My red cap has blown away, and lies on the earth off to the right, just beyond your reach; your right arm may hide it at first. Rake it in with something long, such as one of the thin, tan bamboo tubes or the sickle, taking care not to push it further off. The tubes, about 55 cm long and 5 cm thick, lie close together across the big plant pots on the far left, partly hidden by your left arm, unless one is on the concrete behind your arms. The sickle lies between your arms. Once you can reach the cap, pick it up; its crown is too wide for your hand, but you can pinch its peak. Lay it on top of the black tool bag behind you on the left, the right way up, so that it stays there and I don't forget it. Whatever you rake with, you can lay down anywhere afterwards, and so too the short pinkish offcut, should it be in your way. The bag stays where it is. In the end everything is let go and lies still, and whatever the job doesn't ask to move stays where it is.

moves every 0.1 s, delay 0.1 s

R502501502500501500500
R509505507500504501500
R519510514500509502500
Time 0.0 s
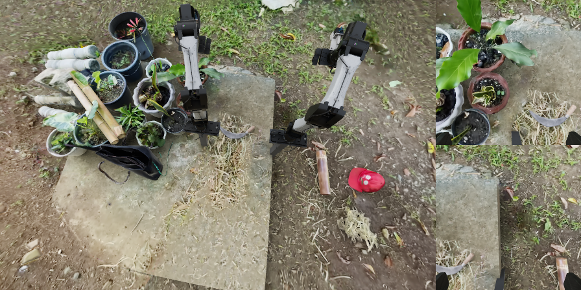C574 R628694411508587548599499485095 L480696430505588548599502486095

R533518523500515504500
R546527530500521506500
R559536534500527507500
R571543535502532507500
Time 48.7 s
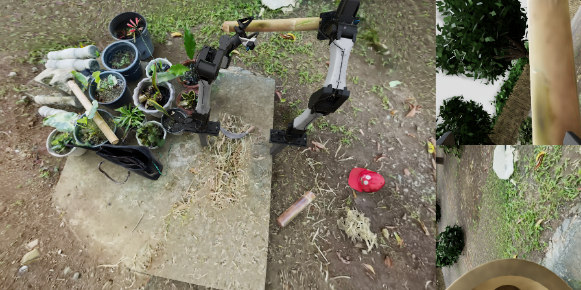C574 R625679451506558581517580442053 L554695467580463548545589493090

R495497501 L492536501490499508500
R498497501 L495536503489499508500
R500497500 L497536504489499508500
R500497500 L497536505488499509500
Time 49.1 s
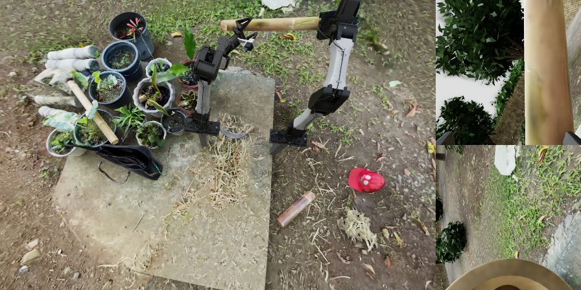C574 R623678452503558582516580443053 L553695466580462548546589494090

L497537505488499509500
L497537505488498509500
L499535507489498508500
L501529507491499507500
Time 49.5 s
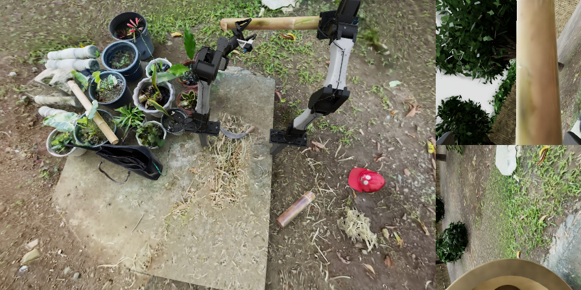C574 R623678452503557582515581443053 L552697465580465548544589492090

L502521506493499505500
L501517505494500503500
L501513504495500502500
L501509502496500501500
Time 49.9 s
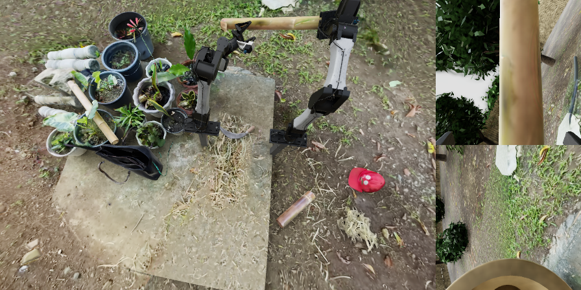C574 R623678452503557582515581443053 L552702466581471551540591488090

L500506502
L500504501
hold
hold
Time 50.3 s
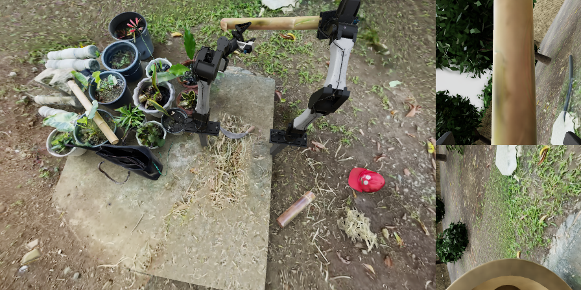C574 R623678452503557582515581443053 L552704467581473552539591485090

hold
R504500501500501499490
R515501505501502497490
R533502510501505494490
R555505516501507490490
R581509520500511485490
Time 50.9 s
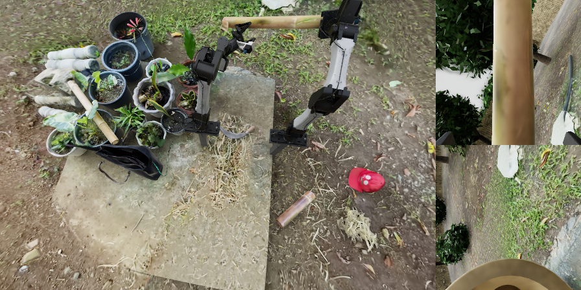C574 R627676452506555583516582444053 L552704467581474552539591485090

R602515520499513482490
R618520514497515479490
R634522503495516476490
R648522487493518473490
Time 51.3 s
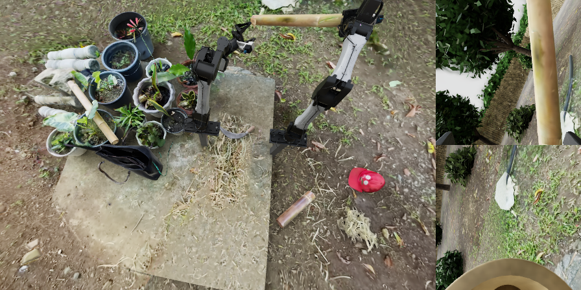C574 R659680457527553581518580442053 L552704467581473552539591485090

R604515488494512478490
R610516474492513477490
R622518456489514476490
R646525433486516474490
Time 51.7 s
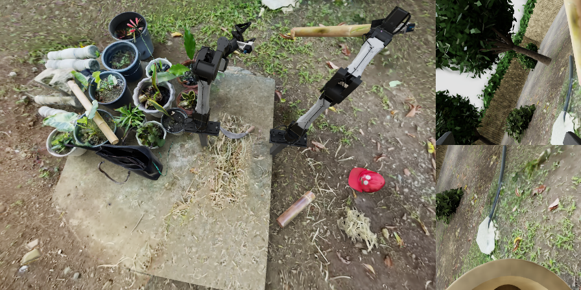C574 R699685449552549570521572434053 L552704467581473552539591485090

R615524442487514480490
R620530419483518479490
R616531400479518479490
R579521433484509484490
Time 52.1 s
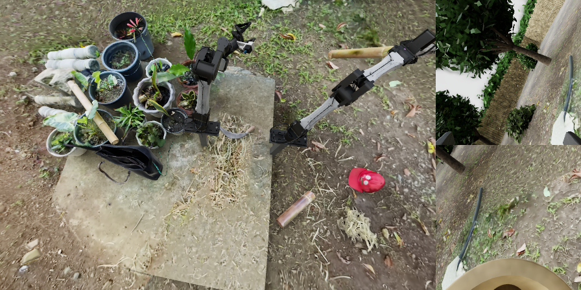C574 R737692427572545553518562423053 L552704467581473552539591485090

R588527406481514484490
R590532376477518484490
R567523406481513487490
R565531382478516487490
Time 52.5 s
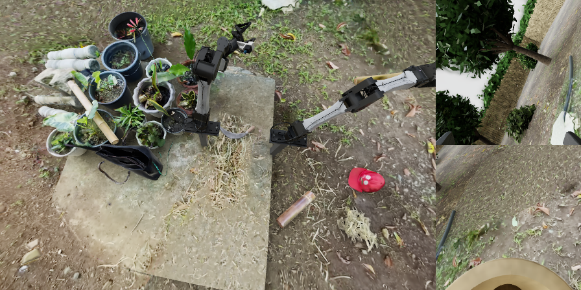C574 R764700399584541536514548413053 L552704467581473552539591485090

R558534363474519489490
R541524403479512491490
R536528389477514492490
R527530377476516494490
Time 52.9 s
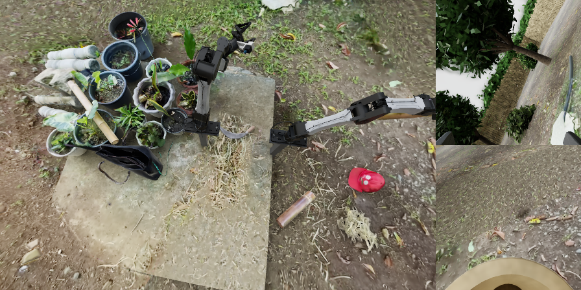C574 R784711354593536510498531405053 L552704467581473552539591485090

R522530368474516494490
R514531368475517495490
R505529380476516497490
R499522408479512499490
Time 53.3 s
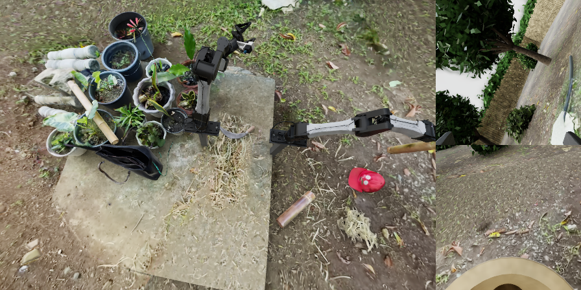C574 R790719321594532492486518403053 L552704467581473552539591485090

R499512442482508499490
R502503480487502499490
R505498501490499499490
R506497506492499499490
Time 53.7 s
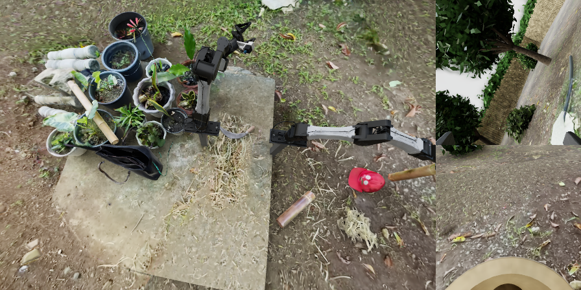C574 R788726293592532476473506404053 L552704467581473552539591485090

R505499503492499499490
R503502498492500500490
R502506494492501501490
R501507493493502501490
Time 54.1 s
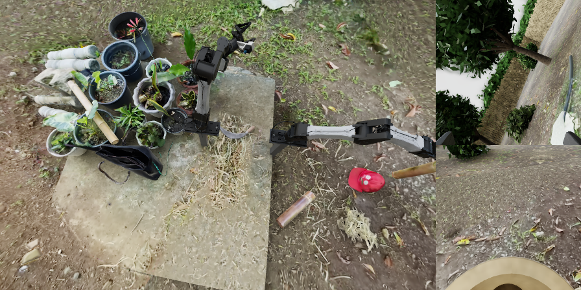C574 R789723297593529478476505403053 L552704467581473552539591485090

R500507494495502501490
R499504494496502501490
R499501496
R499500498
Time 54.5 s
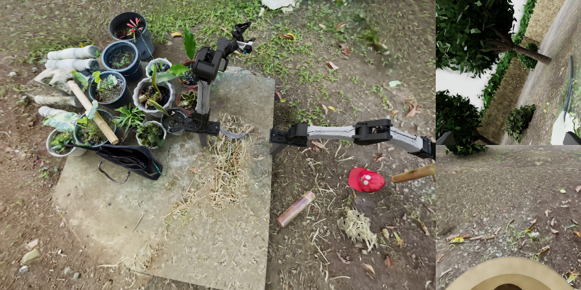C574 R789725296593529477476501403053 L552704467581473552539591485090

hold
hold
R499503500
R499503500
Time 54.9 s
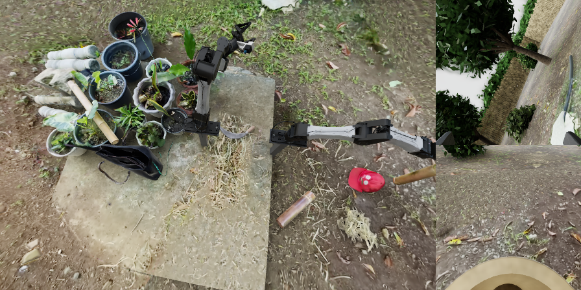C574 R790724296593528475475499403053 L552704467581473552539591485090

R499503500
R499503501
R499502501
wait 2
R500497500
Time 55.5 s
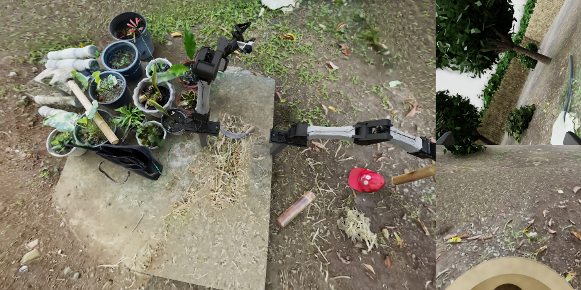C574 R789726296593529475475499403053 L552704467581473552539591485090

R500497500
R500497500
R500497500
R500497501
R500497501
R501504496
R501511492500501499490
R503523487500502498490
R505534482500502498490
R506547476500503498490
R505557472500503499490
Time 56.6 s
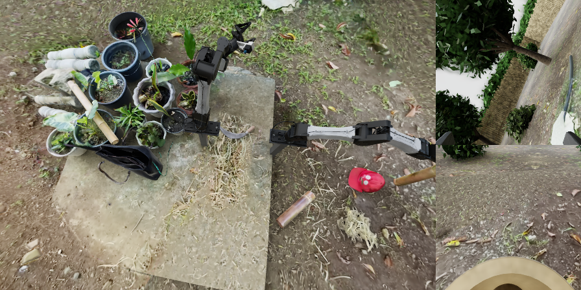C574 R790726294593526475474499403053 L552704467581473552539591485090

R503546479
R503538483500502498490
R505529486499502495490
R506524490498501493490
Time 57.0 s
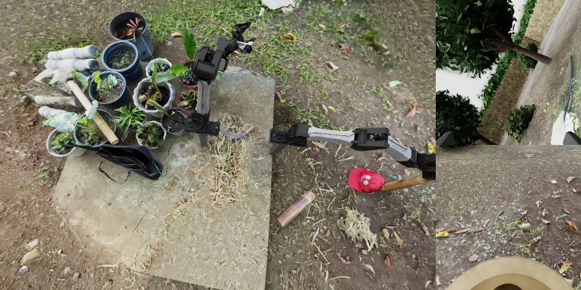C574 R790746285591531471470499405053 L552704467581473552539591485090

R506527493499501494490
R503523502500500499490
R501516508501499502490
R498503516502497505490
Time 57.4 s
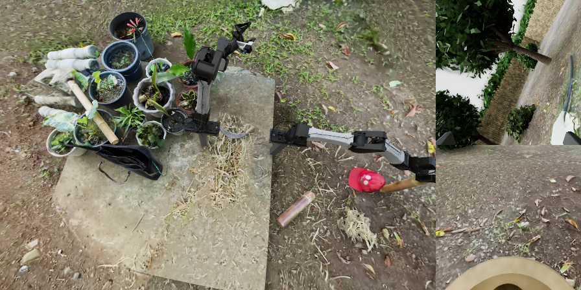C574 R790755284591529470469499405053 L552704467581473552539591485090

R495497522503497509490
R491494531504496512490
R488488535504495513490
R489487532504495512490
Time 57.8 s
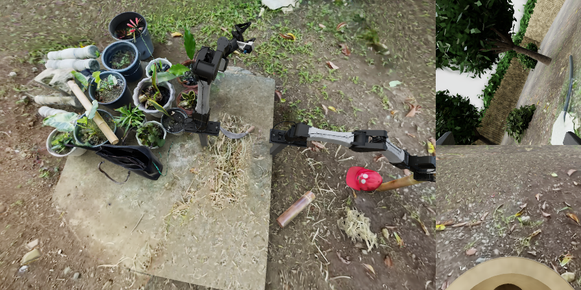C574 R789757287589534471470499405053 L552704467581473552539591485090

R489488528503496509490
R488489522503497508490
R487491517503497507490
R488491515503498507490
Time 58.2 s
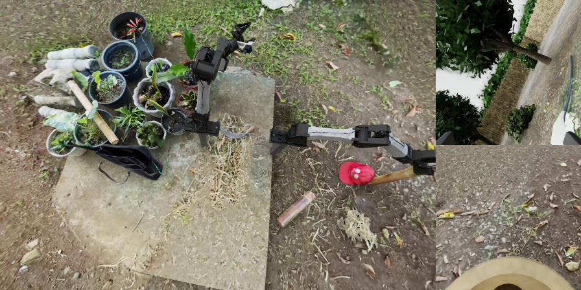C574 R787755294588541475473498404053 L552704467581473552539591485090

R490491514502498505490
R491491515502498505490
R491491516502497505490
R491490517502497505490
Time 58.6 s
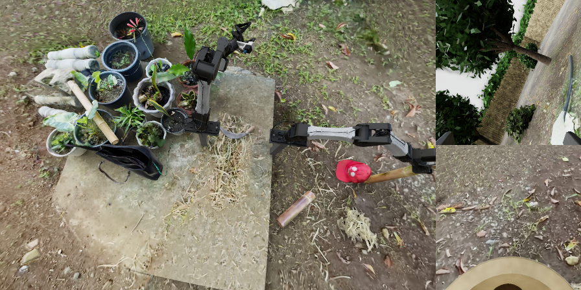C574 R785755296586544476474498403053 L552704467581473552539591485090

R490490516502497505490
R492490514502498505490
R494490512502498504490
R495490510502498503490
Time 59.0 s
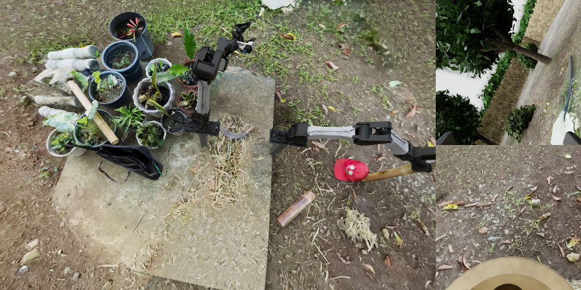C574 R784755298586546477475498403053 L552704467581473552539591485090

R495490509502498503490
R495490509502498503490
R495490509502498503490
R495491508502498502490
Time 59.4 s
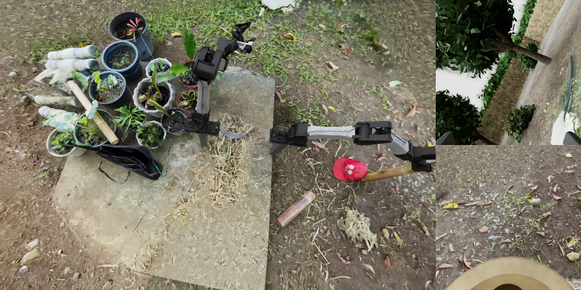C574 R783755299585547477475498403053 L552704467581473552539591485090

R497494507
R499498504
R500503502
R500505500
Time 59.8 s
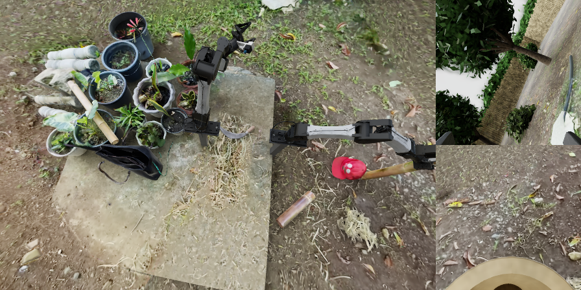C574 R782751301585548479477499403053 L552704467581473552539591485090

R500505499
R500504499
R500504499
R500504499
R500504499
R500504499
R500504499
R500504499
R500504499
R500504499
R500503499
R500503499
R500503499
R500503500
R495503505
R491503510500499501490
